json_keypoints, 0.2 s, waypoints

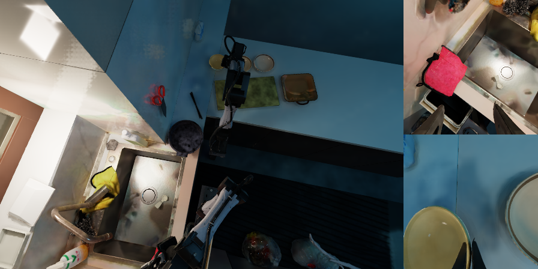R 59 -647 72, 28 -56 -78, -94 -1 -33, 5. L 147 380 259, 47 33 -82, 59 -81 1, 57. Camera 55 106 1088, 6 -26 -96, -98 -21 0
{"right": {"points": [26.0, -579.2, 165.5, 70.8, -646.8, 76.2, 47.3, -647.1, 68.0]}, "left": {"points": [90.7, 339.9, 357.0, 169.4, 348.9, 259.0, 123.8, 410.9, 258.3]}}

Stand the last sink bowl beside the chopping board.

{"right": {"points": [20.7, -577.4, 144.5, 63.5, -643.3, 53.2, 44.7, -643.0, 46.4]}, "left": {"points": [90.3, 341.4, 357.1, 169.8, 348.6, 259.4, 124.4, 411.9, 258.2]}}
